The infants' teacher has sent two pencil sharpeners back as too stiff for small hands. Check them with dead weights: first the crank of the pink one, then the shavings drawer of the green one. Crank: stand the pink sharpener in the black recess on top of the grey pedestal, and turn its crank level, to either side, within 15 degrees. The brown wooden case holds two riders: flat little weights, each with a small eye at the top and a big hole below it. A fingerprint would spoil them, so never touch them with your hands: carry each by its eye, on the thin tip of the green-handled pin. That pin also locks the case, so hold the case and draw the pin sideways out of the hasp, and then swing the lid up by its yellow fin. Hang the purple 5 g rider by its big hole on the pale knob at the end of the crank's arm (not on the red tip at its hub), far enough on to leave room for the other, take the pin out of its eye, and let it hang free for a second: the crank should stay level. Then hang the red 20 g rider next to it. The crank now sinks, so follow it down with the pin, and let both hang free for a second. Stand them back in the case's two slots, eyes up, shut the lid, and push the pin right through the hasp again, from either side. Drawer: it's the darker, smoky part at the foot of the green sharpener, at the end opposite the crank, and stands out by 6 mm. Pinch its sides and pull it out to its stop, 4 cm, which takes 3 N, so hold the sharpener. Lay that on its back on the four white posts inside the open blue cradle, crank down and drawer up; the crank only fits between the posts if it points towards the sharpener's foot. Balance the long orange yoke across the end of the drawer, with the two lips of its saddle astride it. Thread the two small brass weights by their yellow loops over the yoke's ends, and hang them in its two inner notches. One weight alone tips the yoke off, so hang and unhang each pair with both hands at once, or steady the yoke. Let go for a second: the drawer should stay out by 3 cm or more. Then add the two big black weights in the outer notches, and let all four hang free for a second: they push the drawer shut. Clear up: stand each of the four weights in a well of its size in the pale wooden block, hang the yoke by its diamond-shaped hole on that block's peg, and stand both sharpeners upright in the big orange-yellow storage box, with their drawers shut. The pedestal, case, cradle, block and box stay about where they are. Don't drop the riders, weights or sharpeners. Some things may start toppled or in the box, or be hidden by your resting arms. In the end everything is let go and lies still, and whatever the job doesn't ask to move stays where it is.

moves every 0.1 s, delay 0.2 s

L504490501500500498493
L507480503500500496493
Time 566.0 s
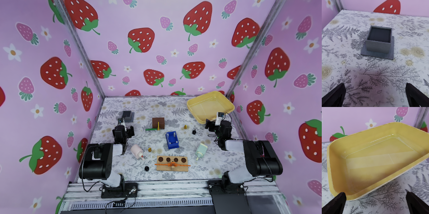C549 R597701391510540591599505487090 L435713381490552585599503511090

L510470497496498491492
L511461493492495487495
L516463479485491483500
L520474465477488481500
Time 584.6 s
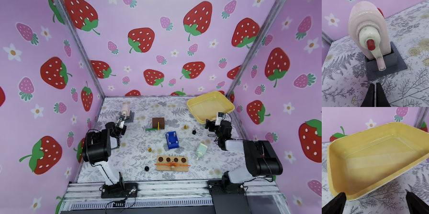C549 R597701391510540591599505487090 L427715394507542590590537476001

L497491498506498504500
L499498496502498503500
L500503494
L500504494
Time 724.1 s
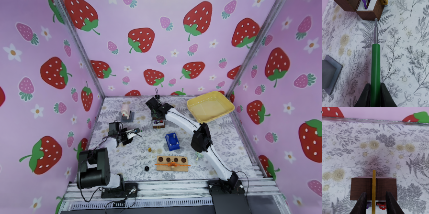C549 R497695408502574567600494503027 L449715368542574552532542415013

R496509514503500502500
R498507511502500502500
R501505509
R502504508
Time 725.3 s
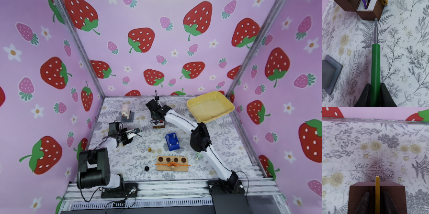C549 R496700411501572569600496503017 L449715368542574552532542415013

R498499500500500500495
R499500499500500500495
R498499499500500500495
R499497499500500500495
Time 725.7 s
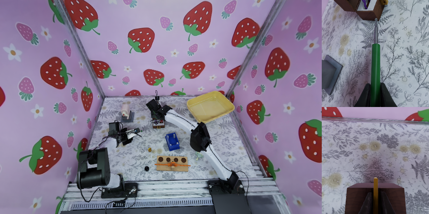C549 R496701412502572569600495502010 L449715368542574552532542415013

R500497499500500500495
R501497499500500500495
R501497499500500500495
R500498499500500500509
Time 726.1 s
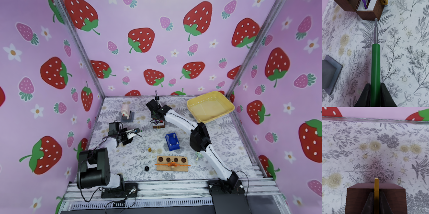C549 R496701412502572569600495502006 L449715368542574552532542415013

R501498499
R501498500
R501498500
R501498499
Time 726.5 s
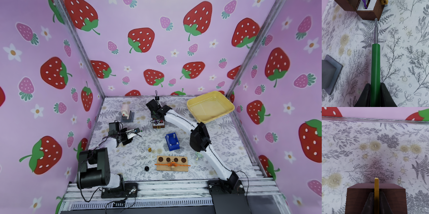C549 R496701412502573569600495502006 L449715368541574552532542415013

R500498499
R500498499
R501498500
R501498500
R501498500
R500498499
R500498499
R500498500
R495485494503499502500
R488472489506498504500
R489473486511498504500
R490473485515498504500
R489474485520498505500
R488473489524498507500
R487473492526499507500
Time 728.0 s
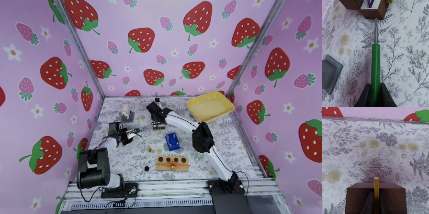C549 R497701408502569572600494503006 L449715368541574553532542415013

R488474492527499507500
R488475492527499507500
R488476491527499508500
R488482491527499507500
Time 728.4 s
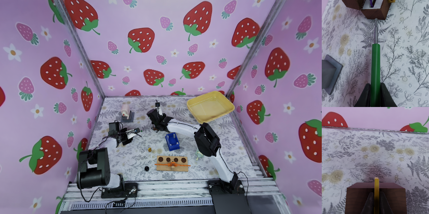C549 R497700404501555584600494503006 L449715368541574553532542415013

R489488491526499506500
R493495494524500505500
R497502497521500505500
R498502500517500505500
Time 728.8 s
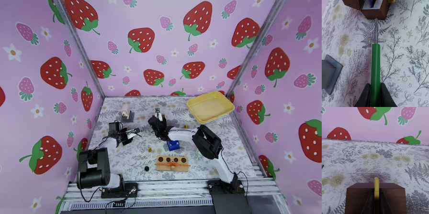C549 R497699400501536593600494502006 L449715368541574553532542415013

R499501501514501504500
R499501500509500503500
R499502500506500502500
R499502499505500502500
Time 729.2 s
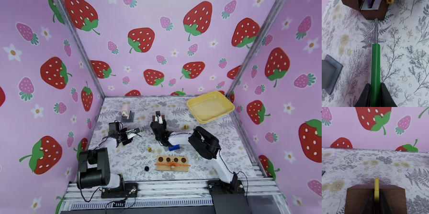C549 R497699400500523597600496501006 L449715368541574553532542415013

R499502499504500502500
R499502499504500502500
R499502499503500502500
R499502499
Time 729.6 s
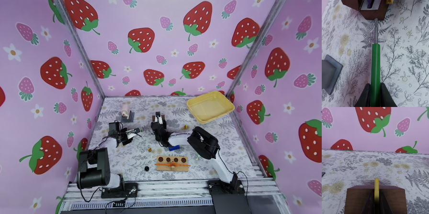C549 R497699400500520598600496501006 L449715368541574553532542415013

hold
hold
R499502499
R499502500
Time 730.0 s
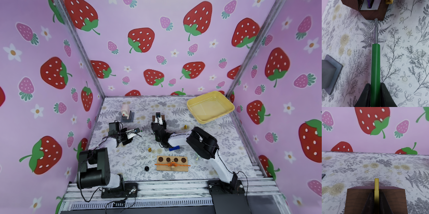C549 R497699400500518598600497500006 L449715368541574553532542415013

R499502500
hold
R499502500499500500522
R499502500499500500522
R499501500499499500512
